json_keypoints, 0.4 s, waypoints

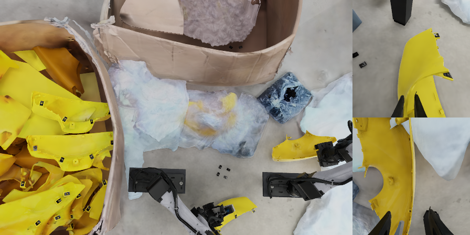R 138 -440 155, 0 1 -100, -97 -24 0, 49. L -120 -23 106, 22 -71 -67, -91 -39 11, 11. Camera 58 195 1504, 17 1 -99, 3 -100 0
{"right": {"points": [138.4, -440.5, 275.5, 171.1, -431.4, 155.4, 104.5, -447.6, 155.6]}, "left": {"points": [-146.2, 62.2, 186.4, -134.0, -29.4, 108.1, -105.2, -17.1, 104.7]}}

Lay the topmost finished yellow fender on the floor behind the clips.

{"right": {"points": [129.6, -446.8, 233.3, 160.5, -437.8, 113.2, 97.2, -453.2, 113.4]}, "left": {"points": [-146.2, 62.0, 186.5, -143.6, -33.4, 109.0, -94.5, -12.3, 103.3]}}
